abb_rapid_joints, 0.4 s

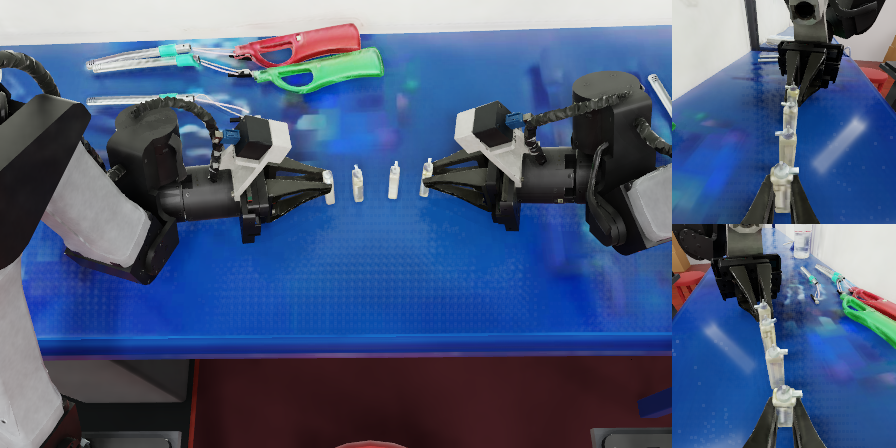R joints 18 111 33 46 -58 -27, 299 -63 43, 16 94 -29, 98 -18 -2, 13. L joints -18 118 30 67 61 18, 294 63 45, 16 -97 -18, -98 -17 3, 13. Camera -32 15 702, 39 4 -92, 0 -100 -5
T_ROB_R: MoveAbsJ [18.1,111.3,32.7,46.4,-57.8,-27.3], vmax, fine, tool0;
T_ROB_R: g_MoveTo 13.4;
T_ROB_L: MoveAbsJ [-17.5,118.3,29.6,66.6,61.0,17.6], vmax, fine, tool0;
T_ROB_L: g_MoveTo 13.3;

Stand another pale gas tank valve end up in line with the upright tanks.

T_ROB_R: MoveAbsJ [18.1,112.9,32.2,48.2,-57.7,-27.2], vmax, fine, tool0;
T_ROB_R: g_MoveTo 0.0;
T_ROB_L: MoveAbsJ [-17.5,118.5,30.1,66.1,60.6,18.5], vmax, fine, tool0;
T_ROB_L: g_MoveTo 0.0;
